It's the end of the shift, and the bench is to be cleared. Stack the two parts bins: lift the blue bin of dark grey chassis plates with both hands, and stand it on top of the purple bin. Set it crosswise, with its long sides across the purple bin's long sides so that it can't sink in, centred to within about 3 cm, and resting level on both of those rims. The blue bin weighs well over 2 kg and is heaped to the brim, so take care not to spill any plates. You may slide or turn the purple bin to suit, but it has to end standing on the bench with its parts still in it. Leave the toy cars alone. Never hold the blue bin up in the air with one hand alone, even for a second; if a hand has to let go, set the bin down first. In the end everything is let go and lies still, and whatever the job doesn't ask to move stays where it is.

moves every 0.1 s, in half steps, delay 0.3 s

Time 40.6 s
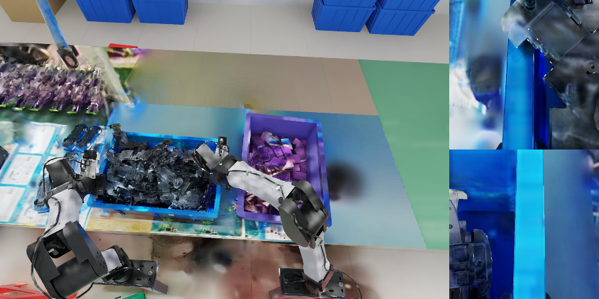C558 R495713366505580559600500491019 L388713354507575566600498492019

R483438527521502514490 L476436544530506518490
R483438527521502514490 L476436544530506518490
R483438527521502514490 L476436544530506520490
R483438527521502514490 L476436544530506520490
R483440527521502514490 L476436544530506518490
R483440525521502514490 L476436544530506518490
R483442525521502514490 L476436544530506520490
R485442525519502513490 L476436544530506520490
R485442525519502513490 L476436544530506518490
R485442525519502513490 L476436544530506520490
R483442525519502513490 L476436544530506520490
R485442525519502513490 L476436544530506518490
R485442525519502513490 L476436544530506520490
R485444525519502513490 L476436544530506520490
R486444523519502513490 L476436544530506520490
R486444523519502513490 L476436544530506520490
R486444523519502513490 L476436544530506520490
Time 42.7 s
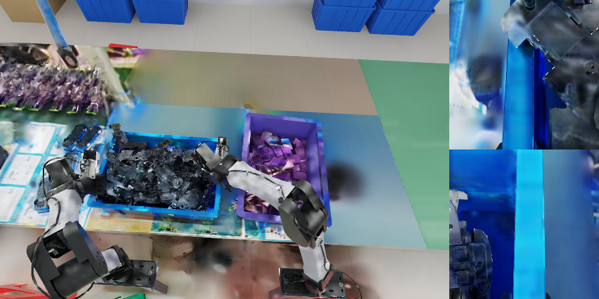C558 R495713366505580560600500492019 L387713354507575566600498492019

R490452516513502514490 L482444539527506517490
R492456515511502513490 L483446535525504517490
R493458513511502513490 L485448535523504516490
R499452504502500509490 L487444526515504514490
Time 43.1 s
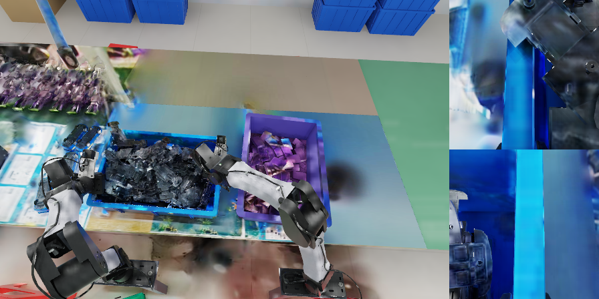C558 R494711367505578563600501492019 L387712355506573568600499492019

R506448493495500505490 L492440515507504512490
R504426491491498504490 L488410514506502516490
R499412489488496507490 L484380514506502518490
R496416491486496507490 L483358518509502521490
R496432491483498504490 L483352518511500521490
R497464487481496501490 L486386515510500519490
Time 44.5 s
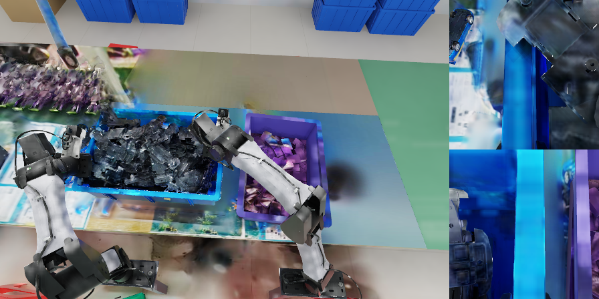C558 R497678369505578562600499493019 L389680356507574567600499491019

R573488490497492514490 L559440528524486519490
R560498501498490514490 L549442533526482519490
R554508508498488516490 L544448536528480520490
R551512511497488518490 L543450540529480518490
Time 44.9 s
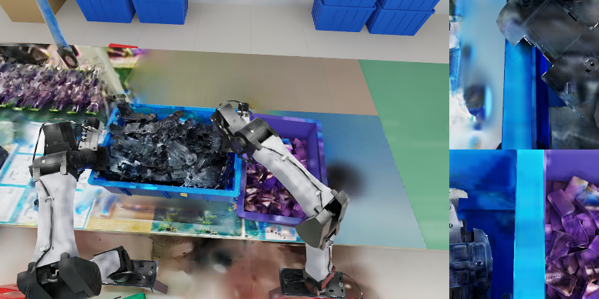C558 R513672368508580560599498490019 L405676357509576564599498489019

R549510509500488516490 L545444549530480518490
R545506509501488519490 L544434555533478517490
R545504511501488519490 L546428563535478517490
R524504512501488519490 L524428566535478517490
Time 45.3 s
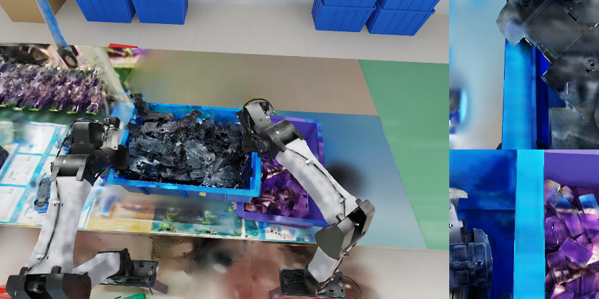C558 R527672368508580559599498490019 L419675358509576564599498489019

R526506513501486519490 L529428565535478517490
R527506515503486521490 L534428560535476517490
R538506514505484522490 L545428557535474517490
R546502512505484522490 L554434553533474517490
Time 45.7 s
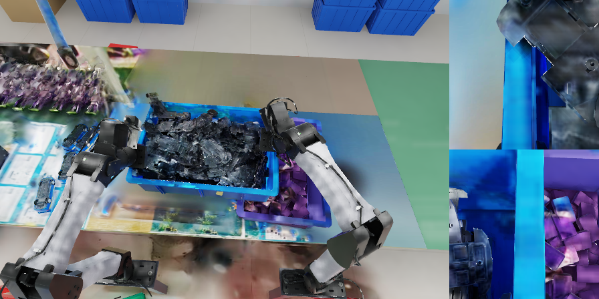C558 R539672369509580560599497489019 L431676359510576564599498488019

R548502514505484520490 L555438549533474517490
R539502518507482520490 L546442547530472518490
R538502522509480523490 L542446544530472520490
R537502524509480523490 L541450541529472524490
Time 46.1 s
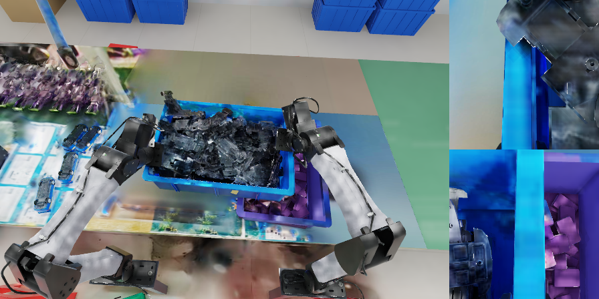C558 R552672369509580560599498488019 L445675361510576565599498487019

R535500525511478523490 L536454536527472525490
R535506525509478523490 L535454534527472525490
R534510527509478523490 L535454534528472526490
R533512531509478523490 L533456533528472526490
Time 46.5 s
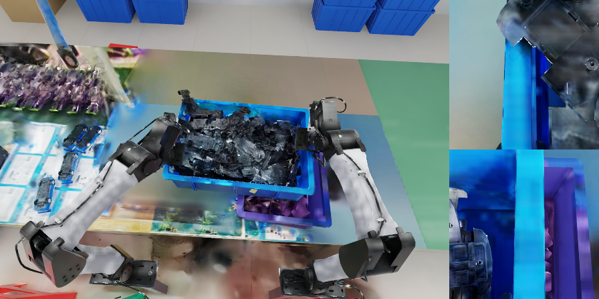C558 R567671370510579560599498487019 L459675362510575565599498486019

R536506538511478523490 L533454533530472526490
R536500544513476522490 L533456533530472526490
R537496551515476522490 L531456533530472526490
R509496554515474522490 L504456532530470526490
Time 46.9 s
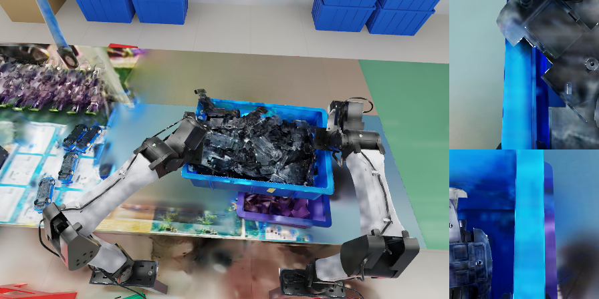C558 R581672370510579560599498486019 L473675363511575565599498486019

R513500555515474522490 L506458533532470527490
R523504547512476524490 L510456532532470527490
R512504549512474524490 L502456532532470527490
R511522544512474524490 L507462537535472524490
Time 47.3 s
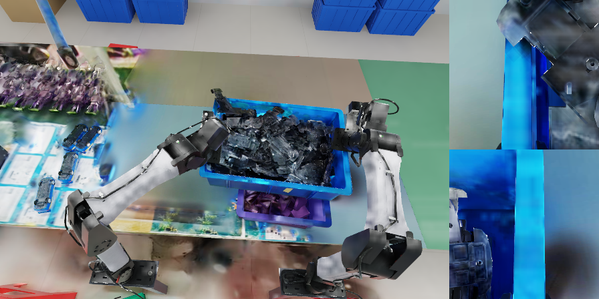C558 R594671370511579560599498485019 L485675364512575565599498484019

R504544542510474525490 L505468536538470520490
R497554543510476527490 L494488538537470524490
R487562544511474528490 L488510538537470526490
R474558539514474526490 L472502536538472522490
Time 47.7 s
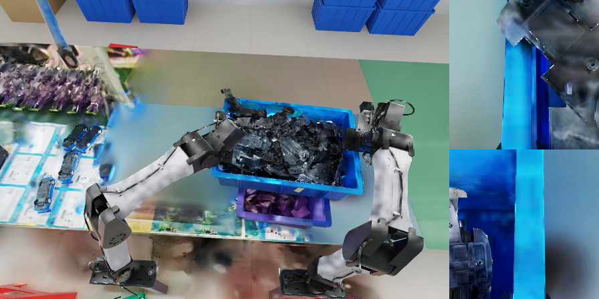C558 R602672370511579560599498485019 L494676365511575565599498485019

R464548536516474525490 L461492533538470520490
R454554525507476529490 L452504525530474528490
R450558516501476529490 L445520515520476534490
R450560510496478530490 L444532508513480536490
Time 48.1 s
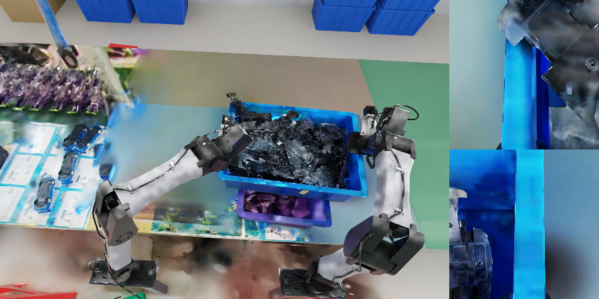C558 R607678370511579560599498485019 L499681365511575566599498485019

R447568505492478531490 L442544502507480539490
R446572503490476532490 L437554494502482542490
R445574498487476534490 L437562490499482545490
R443578496485476533490 L435568487496484547490
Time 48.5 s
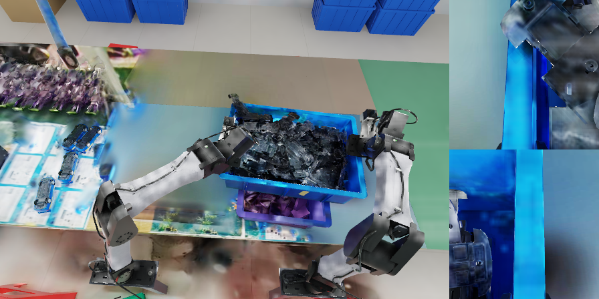C558 R608680370510580559599499484019 L500681366510572568599500485019

R442582493483478535490 L433574487494484548490
R442582493483478535490 L431576486494484548490
R443588489480478536490 L432580483491486549490
R442592485478478536490 L433586479487486550490
R442596483474480537490 L434590477485488550490
R441600481472480536490 L435596473483488551490
R441600481474480537490 L435594473483488551490
R441600481474480537490 L434594475483488551490
R441600481474480537490 L434594475483488551490
R441600481474480537490 L434594475483488551490
R443600481474480537490 L435594473483488551490
R443596481474480537490 L434594475483488551490
R443592481475480535490 L434594475483488551490
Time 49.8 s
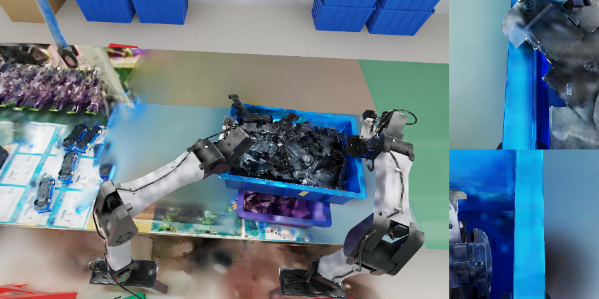C558 R608681370510580559599500484019 L500681366510572568599500485019

R443592481475480535490 L434594475483488551490
R453568482480486530490 L443566481489486536490
R465544483487492528490 L452538488494482523490
R465546483487492528490 L452538488494482523490
R465546483487492528490 L450540487494482525490
R461546484487490528490 L452540488494482525490
R460546486487490528490 L452540486494482525490
R460546486487490528490 L452540488494482525490
R460546486487490528490 L450540487494482525490
R460546486487490528490 L452540488494482525490
R460546486487490528490 L452540486494482525490
R456544487488490530527 L446542484493482527520
R454544486488488530527 L441546481490482530520
R457522481489488526522 L443522473493482527517
R468496473491492520500 L445498465495484526500
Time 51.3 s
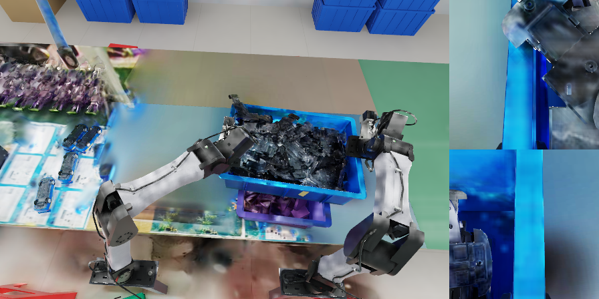C558 R608682370509580559599500484021 L500681366510572568599500485020

R475466467494494515500 L449470456496486522500
R480436466498494510500 L453448451499486520500
R486420457502496507500 L445444442497488518500
R487416447501496504500 L432454437495488521500
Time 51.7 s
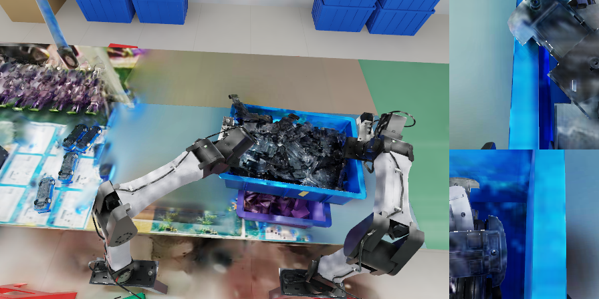C558 R605683368504582557599505486044 L499680365510573568599500486038

R495422431499498504500 L408476439492488525500
R501428422499498504500 L398486441489488526500
R503444422497498505500 L403496444489490526500
R499454430497496505500 L410506448489492526500
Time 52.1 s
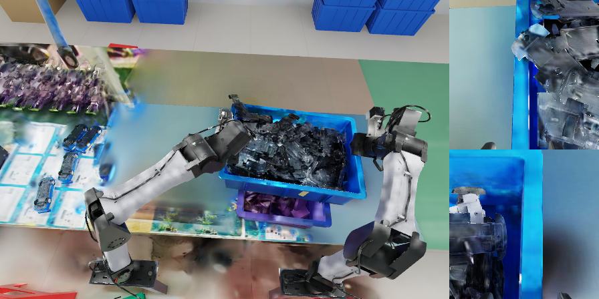C558 R607670364507580559599502485044 L497664360516569570598494483038

R491466448497494505500 L430524459487494526500
R487476462497494505500 L446538470487494528500
R482488475498492508500 L456556478486492531500
R480494482498494510500 L463566484485490535500
